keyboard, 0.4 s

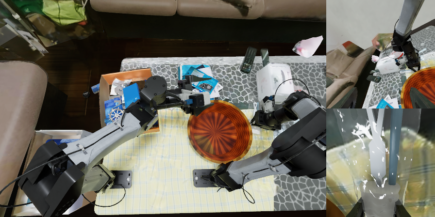R 444 716 182, -11 99 2, 96 11 -25, 39. L 148 444 218, 98 2 19, 16 52 -84, 78. Camera 736, 1 94 34, 100 -1 0

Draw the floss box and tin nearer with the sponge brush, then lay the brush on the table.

R> r63 w4 i8 q1 l7 x39
